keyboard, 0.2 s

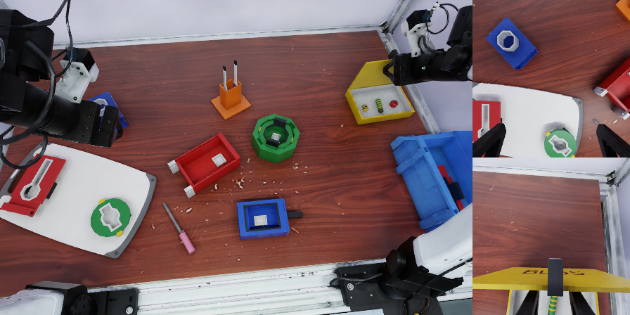R 393 504 496, -14 73 67, 98 0 20, 29. L -265 430 275, 4 92 38, 99 3 -17, 95. Camera 617, 0 90 44, 100 0 0

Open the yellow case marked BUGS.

R> d5 f14 s27 k1
